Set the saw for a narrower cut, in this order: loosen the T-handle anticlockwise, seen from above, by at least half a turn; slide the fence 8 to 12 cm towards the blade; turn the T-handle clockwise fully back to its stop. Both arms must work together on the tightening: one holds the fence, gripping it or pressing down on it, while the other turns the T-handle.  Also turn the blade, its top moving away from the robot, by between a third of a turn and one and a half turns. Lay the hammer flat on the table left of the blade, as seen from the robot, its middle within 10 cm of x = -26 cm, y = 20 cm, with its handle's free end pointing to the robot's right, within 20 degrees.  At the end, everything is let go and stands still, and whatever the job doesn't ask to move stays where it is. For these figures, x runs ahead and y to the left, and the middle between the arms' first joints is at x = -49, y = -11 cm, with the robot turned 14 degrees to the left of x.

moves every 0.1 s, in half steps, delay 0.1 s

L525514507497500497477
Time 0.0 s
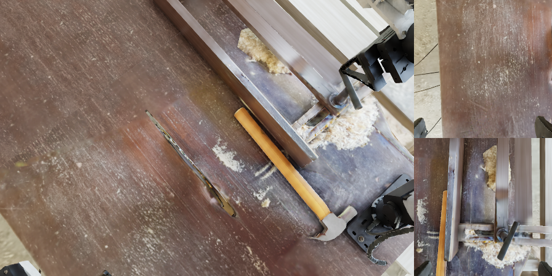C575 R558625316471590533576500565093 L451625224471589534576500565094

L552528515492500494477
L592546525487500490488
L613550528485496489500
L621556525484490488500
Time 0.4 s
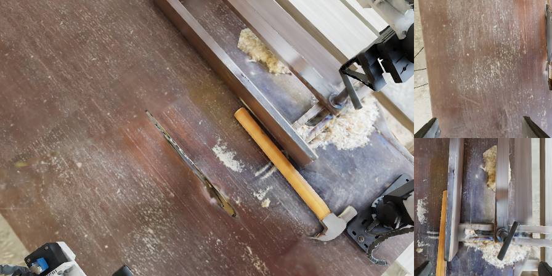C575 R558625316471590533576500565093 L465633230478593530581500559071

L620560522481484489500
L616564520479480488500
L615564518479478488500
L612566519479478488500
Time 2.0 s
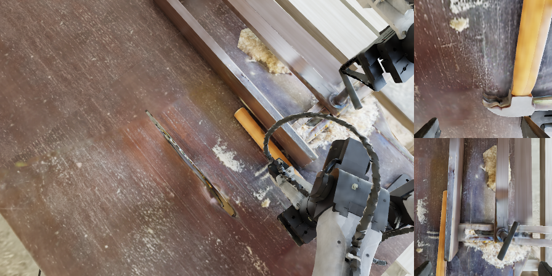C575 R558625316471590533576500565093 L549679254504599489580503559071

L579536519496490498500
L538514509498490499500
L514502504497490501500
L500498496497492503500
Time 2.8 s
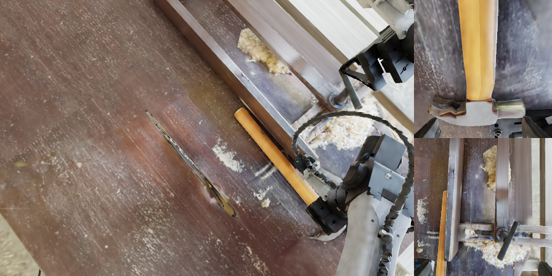C575 R558625316471590533576500565093 L560683257507599491579500562071

L495500491494498504500
L493502490494500504500
L495502491
L495502496
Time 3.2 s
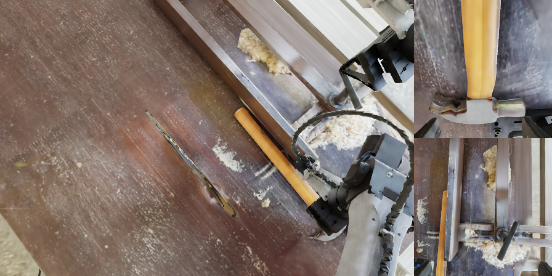C575 R558625316471590533576500565093 L559683256506599489578503562071

hold
hold
hold
L498510510500500500493
L496522518500498500493
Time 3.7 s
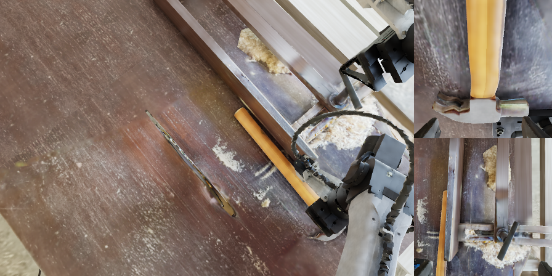C575 R558625316471590533576500565093 L559683256505599488578503562068

L495540520
L495552520503496499500
L500550515505498498500
L500548509
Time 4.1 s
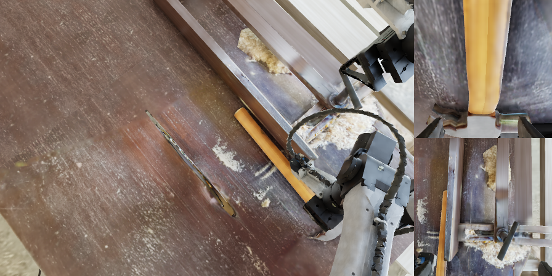C575 R558625316471590533576500565093 L558689257505599486577505564065

L502542510
L502536510
L500530509
L499526506
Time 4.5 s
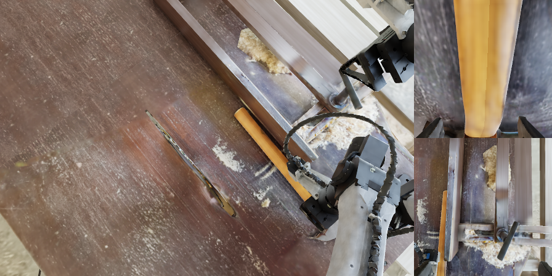C575 R558625316471590533576500565093 L558694258505599487577504564065

L499520506
L498514504
L498512504
L497510503
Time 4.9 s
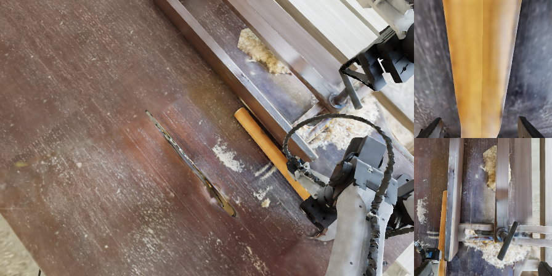C575 R558625316471590533576500565093 L559696258505599488577504564065

L497510501
L497510501
L497508501
L497506503
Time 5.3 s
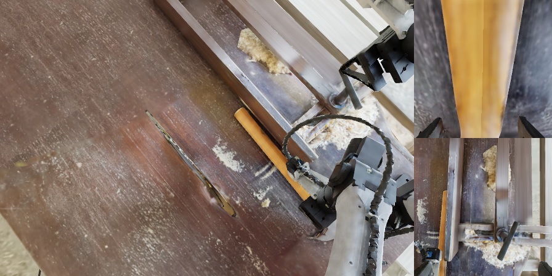C575 R558625316471590533576500565093 L559696258505599488577503564065

L497502503
hold
hold
hold
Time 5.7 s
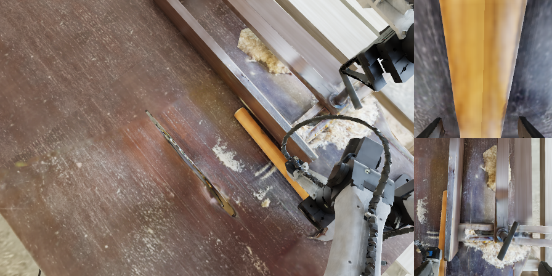C575 R558625316471590533576500565093 L558697258506599489577503564065

hold
L498500499500500500460
L500500500500500500460
L500500500500500500460
L500498500500500500467
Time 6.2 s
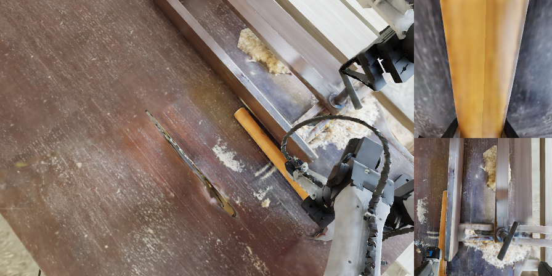C575 R558625316471590533576500565093 L558697258506599488577503564034

L500498500500500500467
L500498500500500500467
L500474500
L500450500
L490406498
L482362496
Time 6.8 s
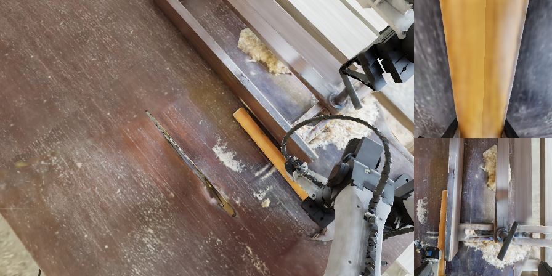C575 R558625316471590533576500565093 L557695258503599487577506564034

L443362485502504496490
L405374467503508495490
L374406449503528495490
L366440443499550497490
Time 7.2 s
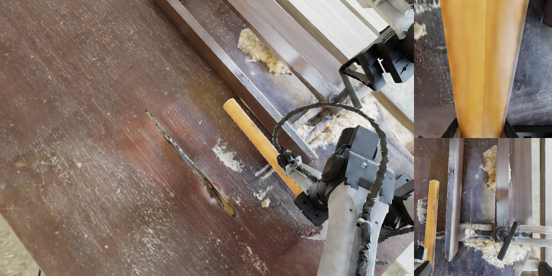C575 R558625316471590533576500565093 L548683258504599489577504564034

L374464444499568497490
L381472452501578494490
L383470457503580493490
L382468461508582493490
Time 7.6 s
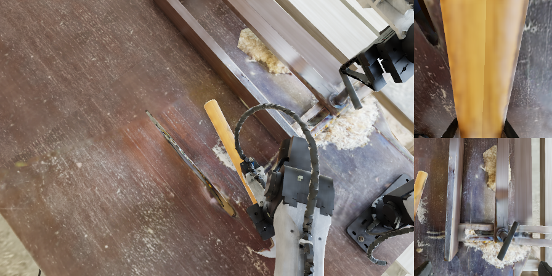C575 R558625316471590533576500565093 L525682250501599483590507543034

L382468464508584493490
L382472464508586493490
L382476465507588494490
L380478464509588495490
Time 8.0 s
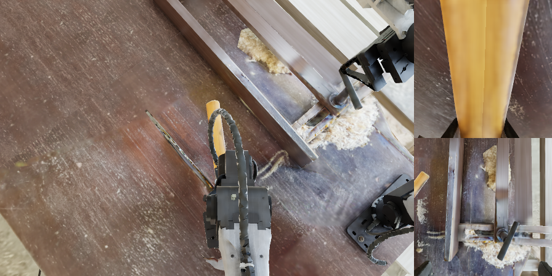C575 R558625316471590533576500565093 L504681244499599483599503512034

L379478466508588497490
L380478469510590498490
L378478473509590500490
L376480472509590500490
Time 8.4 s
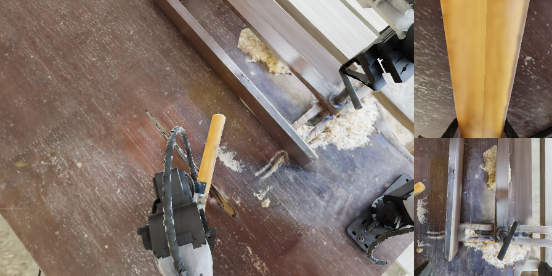C575 R558625316471590533576500565093 L481682236496599485596499473034

L376480474508590502490
L374482473508590502490
L374482477507592503490
L370484482507592503490
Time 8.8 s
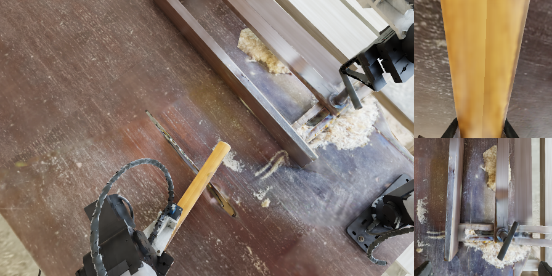C575 R558625316471590533576500565093 L463682230495599488584498445034

L363486487508586506490
L357488489510580507490
L378522497509560509490
L400554502507542508490
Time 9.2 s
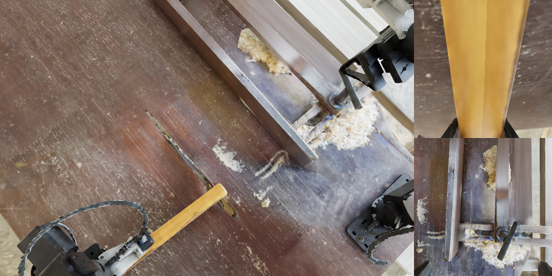C575 R558625316471590533576500565093 L441686222494599492559497419034

L440558512507528508490
L465546519509518509490
L479518521510512511490
L481504522510508511490
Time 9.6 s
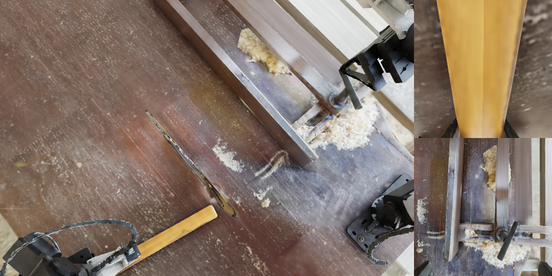C575 R558625316471590533576500565093 L435696222493599493551497414034

L487500518507506508490
L491496514506504505490
L494494513505504503490
L497494512505504503490
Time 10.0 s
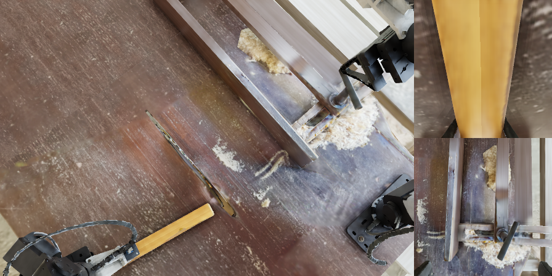C575 R558625316471590533576500565093 L434697223491599494550499413033

L497494512505504503490
L497494512505502503490
L497494512
L496494509
L496494509
L496494509
L497494507
L497494507
L497494505
L499494506
L497494505
L497494505
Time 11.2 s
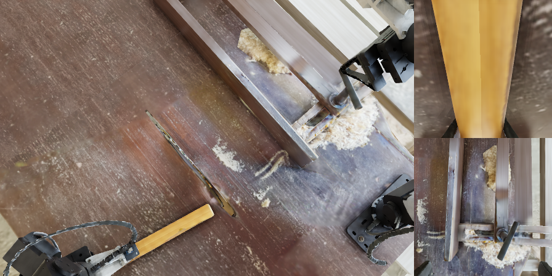C575 R558625316471590533576500565093 L434697223490599495549500413033

L498496504
L499496502
L500496500
L500496500
L500496500
L500496500
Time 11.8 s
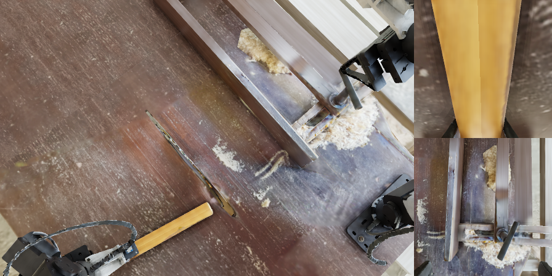C575 R558625316471590533576500565093 L433697224490599496549501413033

L498496499
L499496497
L499496497
R500500500500500500460 L499496497497500501532
R500500500500500500460 L499496497497500501532
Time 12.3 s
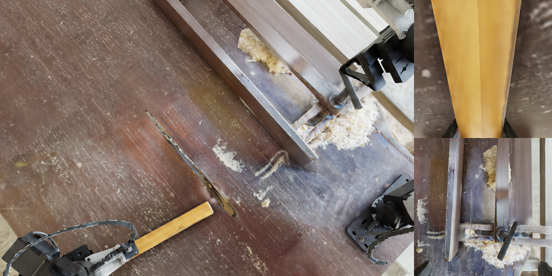C575 R558625316471590533576500565075 L434697224490599497549502413036

R500500500500500500475 L499496497497500501528
L503506493
L509486489494500495500
L511458490494500493500
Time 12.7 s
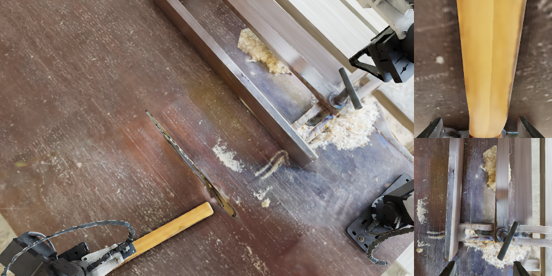C575 R558625316471590533576500565050 L432694224487599498549504413064

L527426513501478494500
L547408533507456494500
L581434559513430491500
L605472577516410485500
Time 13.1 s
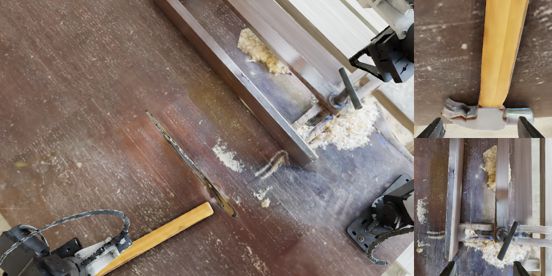C575 R558625316471590533576500565050 L435680230485599500559510420064

R505514503495506497500 L615506584520396481500
R512528503490510493500 L613518589522386481500
R523556508479518488500 L607518589523380484480
R533578511470528484500 L600516594526378488480
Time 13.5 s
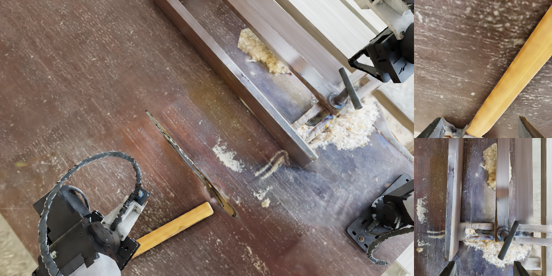C575 R559628316473591531577501564050 L453680245490599503589510455055

R541590512467534480500 L595514599527378490481
R544592509465536480500 L592516602528376491492
R545590508465536480500 L589516603528376491500
R547588508465538480500 L585520603528374491500
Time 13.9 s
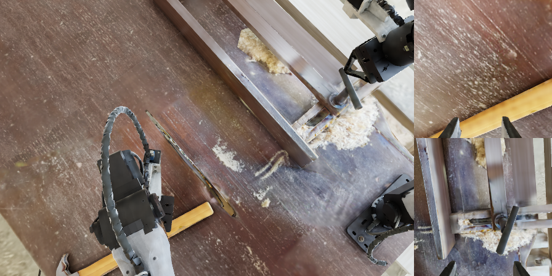C575 R564642319486598517586503551050 L470680260490599510599510506037

R546588506466538478500 L580524607526378492500
R546588506466538478500 L578524613525384494500
R539570502473530481500 L560522598519414498500
R532552502478524485500 L542520577512442499500
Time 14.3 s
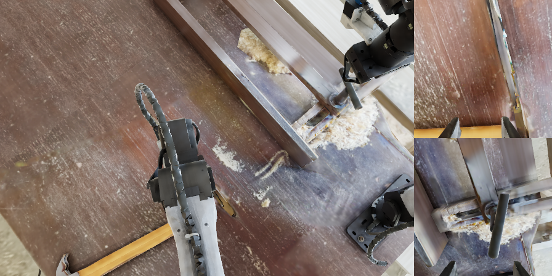C575 R570656321498600500594502535050 L486681277487598515585503552037

R521528498489516491500 L515518544506464501500
R514512498494510493500 L495518520501476503500
R511506494495506496500 L491520505498484504500
R510504493495504496500 L489520504497490503500
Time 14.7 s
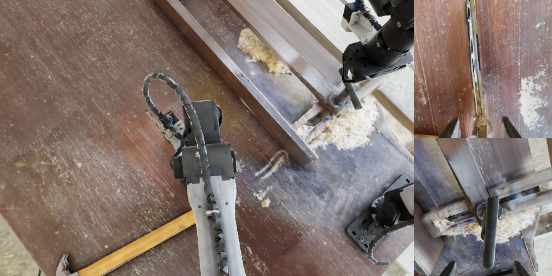C575 R571659322500600498595500530050 L489681281486598517578500562037

R510504493495504496500 L491520505497492503500
R510504493495504496500 L492520503497494503500
R510504493495504496500 L495518502
R508504493 L495512502
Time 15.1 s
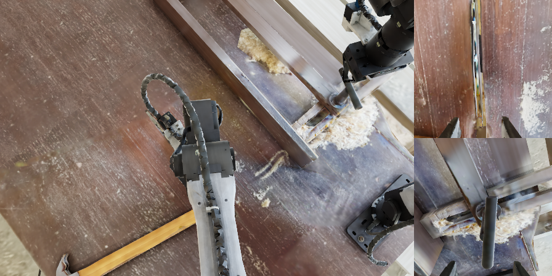C575 R572659322501600497596500529050 L488683282485598515576502565037

R506502492 L497506503
R503502493
R503502495
hold
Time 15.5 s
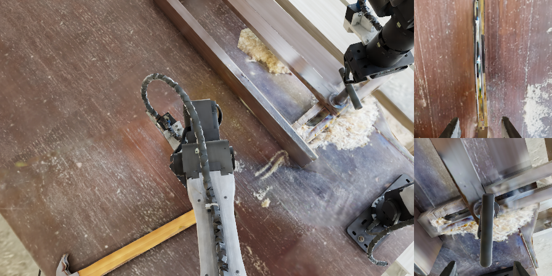C575 R572660321502600496596499528050 L488684282484598515576502565037

hold
hold
hold
hold
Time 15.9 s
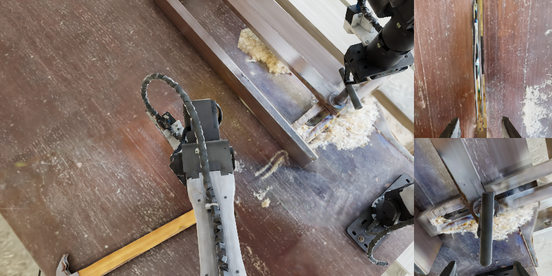C575 R572660321502600496596499528050 L488684282484598515576502565037

R500528500 L495516502500498500500
R502556501500498500500 L488530508498496499500
R500582504 L489548504498496499493
R497586516509498504500 L492558498498496499493
R493558525513498506500 L496552494500496500480
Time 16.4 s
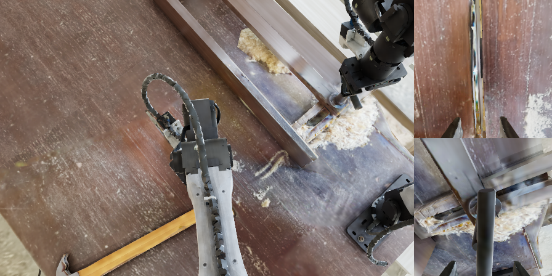C575 R574672317505599489596498528050 L487690283484598514575503566031

R488530530515498507500 L498542495502498501484
R488504532515496507495 L496526500502498501483
R489498524511496505495 L495516502502498501491
R492498516507496503460 L474502528
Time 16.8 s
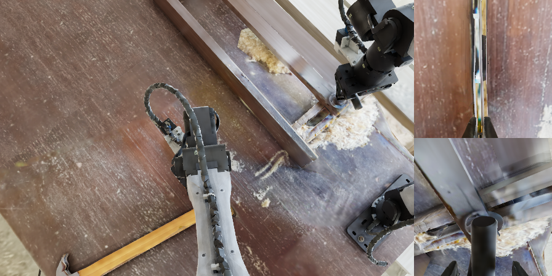C575 R574676319503600493596499527046 L487694282484598514575503567003

R492496512507496503460 L452496553
R493498510505496503472 L427498583
R501498512507496499481 L414502597
R501498512507498499481 L420504587
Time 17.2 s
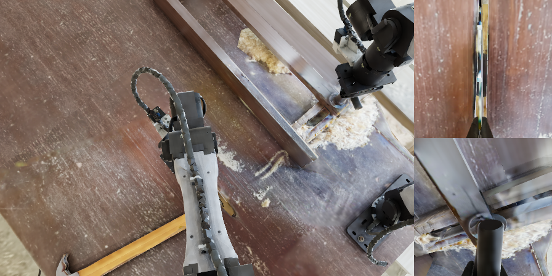C575 R573676319502600493596500528020 L478694293484598514574503567003

R501498512507498499481 L433500575
R500498509506472501490 L467468533500502500534
R500498509506448501490 L496434500502502501534
R500498509506410501490 L549430437502502501518
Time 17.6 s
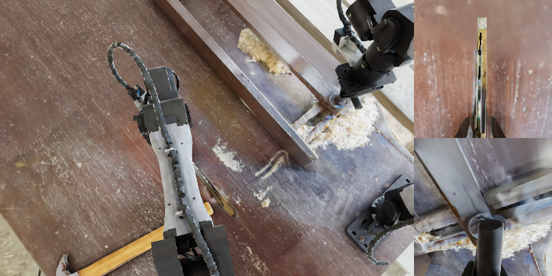C575 R573676319503600493594500535020 L470695303484598514573502568036

R500498509506382501490 L585434392
R500498509505362503490 L597466386504502500494
R498498510505354504490 L586496423513502501494
R498498510503350503490 L547520469514498502481
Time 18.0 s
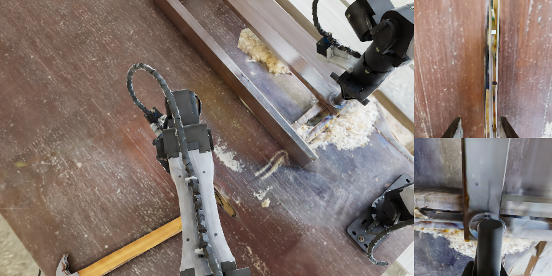C575 R573676319506600495566500575020 L482691285485598509575505566032

R498498510502348505490 L519530493511496501484
R496498509502346505490 L498506514513494501483
R494498508501344507490 L493496519512496503491
R492498507501360507490 L472490533506498501500
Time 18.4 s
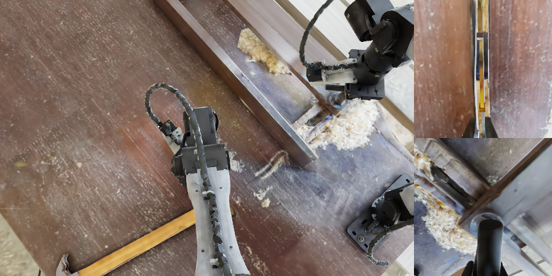C575 R574676319507600499493502600020 L487696282485598513575503566003

R492498507500378509490 L447484553
R491498505500416509490 L422486583
R491498505501448507490 L409492597505500503500
R492496503501472507540 L420494587
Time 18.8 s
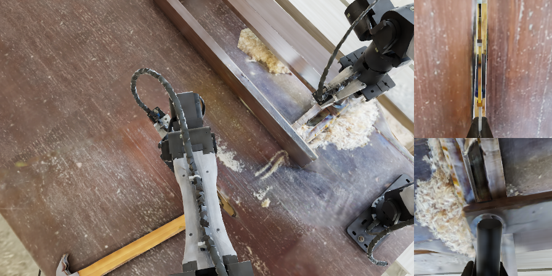C575 R574676319507600501451503587020 L480695291485598514574502568003

R492494503501484507540 L432492572
R492454503501490507536 L467460529499504502534
R489414499499494506506 L495428496502504501534
R490418498499532506500 L547426436500504500518
